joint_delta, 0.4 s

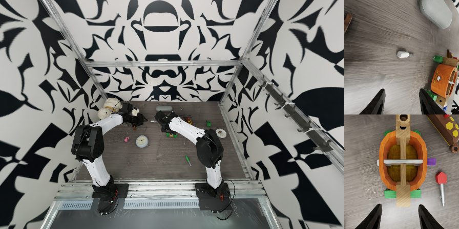R joints 42 114 95 -58 21 55, 359 -55 109, 39 -11 -92, -25 -97 1, 52. L joints -8 113 80 -25 29 -31, 453 159 81, 36 -53 -77, 15 -78 61, 47. Camera -54 -57 801, 63 -1 -78, -1 -100 1

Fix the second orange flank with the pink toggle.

R476514518454419489501 L524535592233363666499
